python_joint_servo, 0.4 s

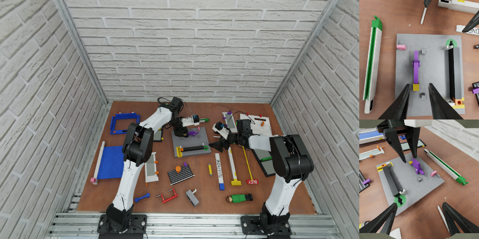R joints 9 111 57 4 -44 -40, 410 -125 62, 36 75 -56, 90 -43 0, 88. L joints -24 137 115 -54 25 53, 445 31 61, 4 -49 -87, -99 -16 5, 34. Camera -121 68 897, 62 0 -78, 1 -100 1
right.servo_j([0.158, 1.938, 0.987, 0.075, -0.760, -0.693])
right.gripper.move(0.088)
left.servo_j([-0.411, 2.396, 2.012, -0.947, 0.441, 0.933])
left.gripper.move(0.034)

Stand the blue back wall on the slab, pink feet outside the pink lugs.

left.servo_j([-0.404, 2.352, 2.020, -0.959, 0.451, 0.950])
